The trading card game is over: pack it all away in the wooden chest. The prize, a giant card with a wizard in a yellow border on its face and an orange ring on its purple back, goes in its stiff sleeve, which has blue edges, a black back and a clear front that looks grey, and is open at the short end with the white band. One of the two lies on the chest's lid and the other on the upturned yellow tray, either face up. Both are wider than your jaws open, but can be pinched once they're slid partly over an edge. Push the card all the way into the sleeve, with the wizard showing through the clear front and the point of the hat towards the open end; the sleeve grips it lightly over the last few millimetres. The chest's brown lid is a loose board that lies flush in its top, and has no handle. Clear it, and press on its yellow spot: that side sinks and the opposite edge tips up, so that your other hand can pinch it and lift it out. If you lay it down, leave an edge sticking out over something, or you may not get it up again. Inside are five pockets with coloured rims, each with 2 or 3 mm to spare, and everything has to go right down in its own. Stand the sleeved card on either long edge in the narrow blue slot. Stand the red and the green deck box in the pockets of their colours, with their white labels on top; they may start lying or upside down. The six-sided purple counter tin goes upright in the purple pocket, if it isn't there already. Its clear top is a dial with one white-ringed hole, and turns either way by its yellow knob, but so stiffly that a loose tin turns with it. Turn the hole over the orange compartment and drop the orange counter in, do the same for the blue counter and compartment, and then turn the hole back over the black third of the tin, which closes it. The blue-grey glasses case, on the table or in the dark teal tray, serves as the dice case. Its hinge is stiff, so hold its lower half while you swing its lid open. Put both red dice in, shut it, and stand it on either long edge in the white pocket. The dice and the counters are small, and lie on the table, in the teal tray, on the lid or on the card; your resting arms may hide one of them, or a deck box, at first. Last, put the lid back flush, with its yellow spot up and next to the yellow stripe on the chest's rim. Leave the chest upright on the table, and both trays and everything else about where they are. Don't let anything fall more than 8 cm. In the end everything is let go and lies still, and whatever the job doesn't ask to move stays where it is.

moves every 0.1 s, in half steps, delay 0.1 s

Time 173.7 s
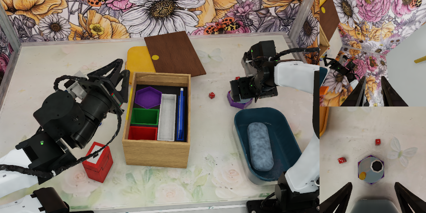C553 R570689408498588548599495514091 L477615367546485587466406502032

R488502505504496509500
R490498506504496507500
R493498504503496505500
R496500501
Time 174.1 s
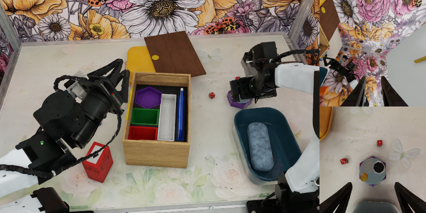C553 R569689408494587550599499515091 L477615367546485587466406502032

hold
hold
hold
hold
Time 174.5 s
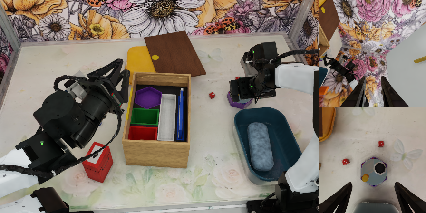C553 R569689408493586550599499516091 L477615367546485587466406502032

R501502504502502499500
R501506511504502499500
R501518515
R500530518
R501538515
R501536511
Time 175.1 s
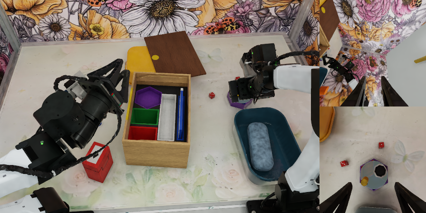C553 R569693410492586551599499516091 L477615367546485587466406502032

R501524511
R501518511
R500518508
R501520504
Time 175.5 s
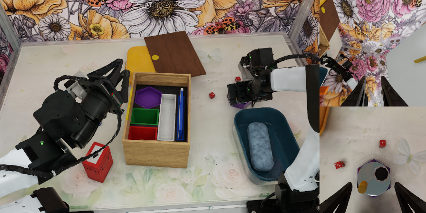C553 R569696411492585551599499516091 L477615367546485587466406502032

R501518502
R501516502498502500500
R502516500
R502512500
